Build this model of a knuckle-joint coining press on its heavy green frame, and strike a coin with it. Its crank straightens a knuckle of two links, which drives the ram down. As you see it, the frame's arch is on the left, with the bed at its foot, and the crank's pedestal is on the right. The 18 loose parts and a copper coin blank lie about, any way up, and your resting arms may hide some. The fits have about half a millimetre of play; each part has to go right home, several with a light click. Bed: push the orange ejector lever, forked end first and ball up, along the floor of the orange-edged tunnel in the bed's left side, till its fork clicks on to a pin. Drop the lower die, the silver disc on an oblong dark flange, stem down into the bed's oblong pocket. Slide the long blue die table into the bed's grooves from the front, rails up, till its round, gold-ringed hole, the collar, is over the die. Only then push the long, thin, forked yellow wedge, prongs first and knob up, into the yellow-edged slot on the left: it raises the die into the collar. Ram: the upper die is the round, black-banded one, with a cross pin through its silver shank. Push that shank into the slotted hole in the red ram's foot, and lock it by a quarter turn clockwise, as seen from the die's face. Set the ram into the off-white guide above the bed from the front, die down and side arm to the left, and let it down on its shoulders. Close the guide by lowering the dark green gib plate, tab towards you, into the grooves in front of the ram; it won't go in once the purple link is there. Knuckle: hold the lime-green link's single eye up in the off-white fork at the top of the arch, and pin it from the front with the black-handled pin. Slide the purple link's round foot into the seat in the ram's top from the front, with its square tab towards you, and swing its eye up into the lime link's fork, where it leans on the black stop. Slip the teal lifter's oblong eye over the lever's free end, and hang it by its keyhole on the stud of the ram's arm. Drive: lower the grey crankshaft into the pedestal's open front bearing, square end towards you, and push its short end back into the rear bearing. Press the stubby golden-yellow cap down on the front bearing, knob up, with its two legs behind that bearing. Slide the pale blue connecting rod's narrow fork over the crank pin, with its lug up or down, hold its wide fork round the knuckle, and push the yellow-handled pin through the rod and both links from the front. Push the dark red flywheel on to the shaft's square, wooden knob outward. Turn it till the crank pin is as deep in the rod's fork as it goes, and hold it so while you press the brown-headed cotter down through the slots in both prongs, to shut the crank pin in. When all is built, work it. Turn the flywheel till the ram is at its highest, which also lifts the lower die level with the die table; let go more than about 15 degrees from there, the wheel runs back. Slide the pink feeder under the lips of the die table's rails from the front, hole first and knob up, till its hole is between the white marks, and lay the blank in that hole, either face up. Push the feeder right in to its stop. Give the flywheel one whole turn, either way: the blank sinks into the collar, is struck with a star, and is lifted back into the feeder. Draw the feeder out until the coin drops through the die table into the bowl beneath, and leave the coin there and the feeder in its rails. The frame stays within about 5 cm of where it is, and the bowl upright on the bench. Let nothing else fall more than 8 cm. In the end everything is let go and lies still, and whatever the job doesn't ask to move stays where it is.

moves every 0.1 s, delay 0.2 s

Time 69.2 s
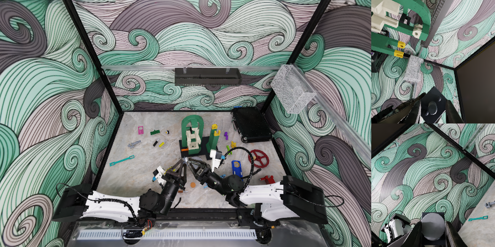C550 R505649323421464549506575566029 L500651321541482589458409501031

L495505491
L493508489
L490510487500498502500
L490511492500497503500
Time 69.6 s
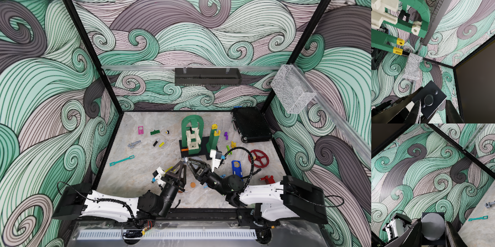C550 R505649323421464549506575566029 L500650318543481588456410501031

L489510494500496503500
L489509495500496502500
L491511493499497503500
L492511494499498503500
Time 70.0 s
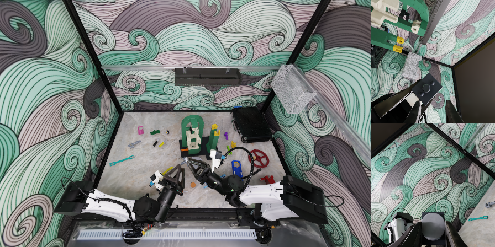C550 R505649323421464549506575566029 L497650315542480589455411501031

L491510494500498503500
L492511494500498503500
L492510494500498503500
L493509496500498503500
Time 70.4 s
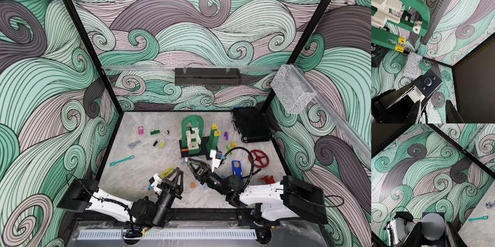C550 R505649323421464549506575566029 L496651312542481589455411501031

L493508499500498503500
L494507501500498503500
L496508501501498503500
L498509500501499504500
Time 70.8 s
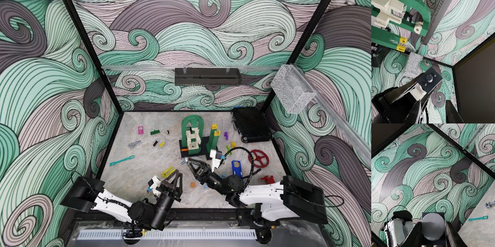C550 R505649323421464549506575566029 L495651311541481589456410502031

L498509500501499504500
L499507500501499503500
L500504500
L500502500
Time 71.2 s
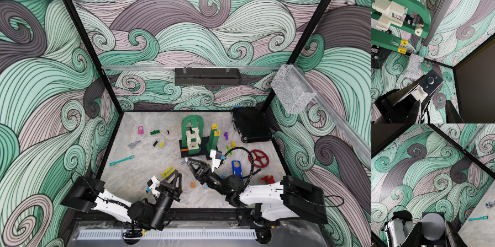C550 R505649323421464549506575566029 L495653311541482590458409501031

L500502499
hold
hold
hold
hold
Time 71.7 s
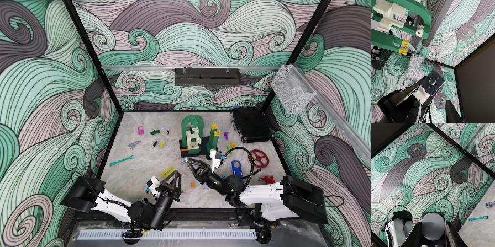C550 R505649323421464549506575566029 L494653311541482590459409501031

R504509504499504496490 L503499503503498506500
R507517508498507492490 L505497507506496511500
R507528517497512487490 L507497508507495517500
R505535525496516482490 L509496506508495521500
R503540531496519478490 L508501497506498524500
R502543534496520475490 L506508490503499527500
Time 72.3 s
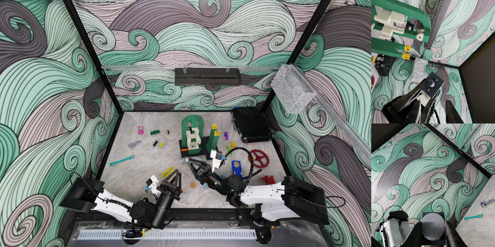C550 R506652325421469554514575564029 L495654313539484591472404495031

R501541533497519474490 L498516486501499528500
R501539532498519474490 L492520484500498529500
R503538529499518473490 L489522492503495530500
R505537528500518473490 L488521499506493530500
